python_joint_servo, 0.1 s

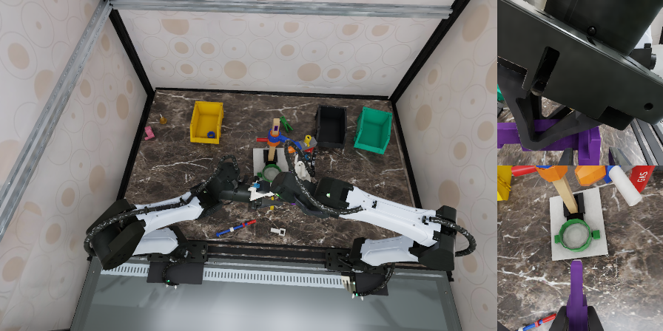R joints 70 75 67 -58 31 67, 185 -60 212, 60 16 -78, -1 -98 -21, 14. L joints -50 69 28 25 41 19, 141 -26 208, -2 -98 -20, -99 5 -15, 29. Camera -156 48 978, 46 3 -89, 5 -100 0
right.servo_j([1.227, 1.311, 1.175, -1.007, 0.543, 1.173])
right.gripper.move(0.014)
left.servo_j([-0.877, 1.197, 0.482, 0.437, 0.722, 0.340])
left.gripper.move(0.029)

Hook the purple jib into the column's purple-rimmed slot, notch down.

right.gripper.move(0.000)
left.servo_j([-0.881, 1.209, 0.483, 0.449, 0.701, 0.321])
